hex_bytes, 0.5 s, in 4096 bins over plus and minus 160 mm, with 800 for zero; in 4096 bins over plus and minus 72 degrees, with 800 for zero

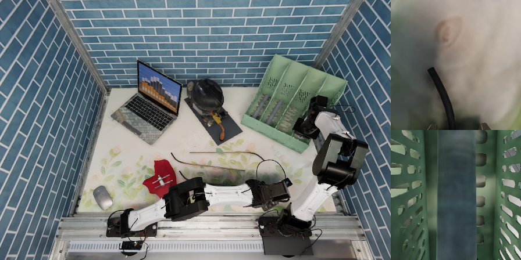R 486 862 486, 14 97 21, 84 0 -55, 17. L 297 914 214, 46 86 23, 43 1 -90, 31. Camera 935, -1 86 51, 100 2 0

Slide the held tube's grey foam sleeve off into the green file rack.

7F98048187FE7FD7FEFF77FD80B800800800800AA9
